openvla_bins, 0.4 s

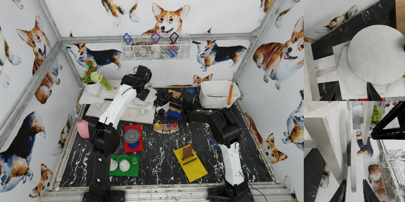R 32 -28 945, -89 -34 31, -2 -65 -76, 26. L -72 -43 892, -5 10 99, 87 49 -1, 44. Camera 884, -1 -65 -76

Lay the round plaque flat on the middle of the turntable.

128 128 128 127 128 128 0 128 128 128 128 128 128 122
